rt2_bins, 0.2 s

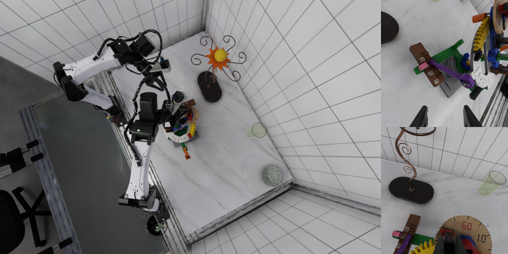R 365 37 306, 86 1 -51, 12 -98 18, 12. L 323 211 241, 32 -73 -60, -59 -65 48, 39. Camera 297 -149 976, 8 16 -98, 89 -45 0

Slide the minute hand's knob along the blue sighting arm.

0 129 124 127 129 129 135 255 128 128 128 128 128 128 155
